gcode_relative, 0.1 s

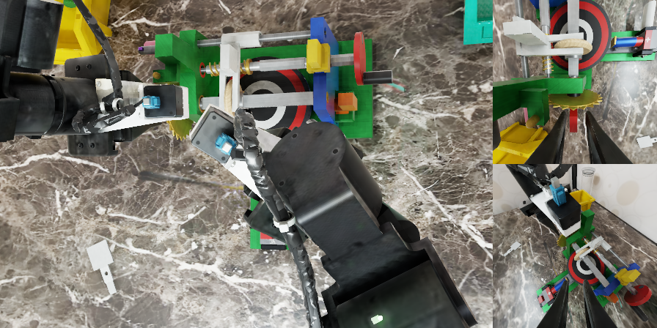R 351 -30 177, 46 68 -58, 83 -56 0, 22. L 403 123 120, 13 -31 -94, -99 -1 -13, 28. Camera 299 -189 692, 7 32 -95, 3 -95 -32

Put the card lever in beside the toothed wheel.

T1 G91 G1 X0.0 Y0.0 Z0.0 A0.0 B0.0 C0.0 S22.1
T2 G91 G1 X0.4 Y1.5 Z-0.3 A0.0 B0.0 C0.0 S29.4
